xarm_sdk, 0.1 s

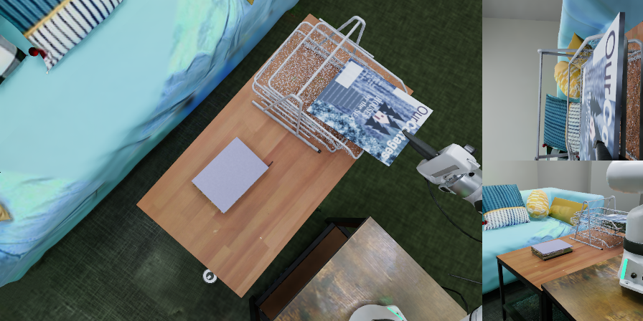R 291 -452 195, 99 9 -10, -10 1 -100, 4. Camera 456 31 1168, 12 -10 -99, -70 -71 -1
arm.set_servo_cartesian([290.8, -451.6, 194.8, -95.6, 1.0, -85.2])
arm.set_gripper_position(39)

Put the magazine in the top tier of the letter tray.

arm.set_servo_cartesian([310.4, -451.5, 175.6, -92.1, 0.1, -84.7])
arm.set_gripper_position(0)
